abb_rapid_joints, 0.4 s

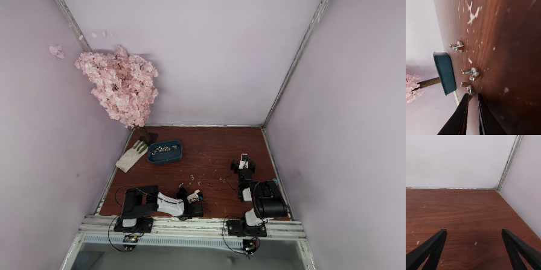R joints 3 89 11 68 10 -1, 363 -318 111, 97 -13 -22, -12 -99 7, 93. L joints -79 113 51 -32 -61 -5, 191 62 18, 83 20 -51, -50 -10 -86, 17. Camera -101 -86 930, 63 3 -77, 3 -100 -1
T_ROB_R: MoveAbsJ [2.8,89.5,10.6,67.7,10.3,-1.3], vmax, fine, tool0;
T_ROB_R: g_MoveTo 92.6;
T_ROB_L: MoveAbsJ [-79.3,113.5,50.5,-32.1,-60.8,-5.5], vmax, fine, tool0;
T_ROB_L: g_MoveTo 16.6;

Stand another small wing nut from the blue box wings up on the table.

T_ROB_L: MoveAbsJ [-74.7,102.6,56.4,-47.2,-59.3,-12.1], vmax, fine, tool0;
T_ROB_L: g_MoveTo 16.3;
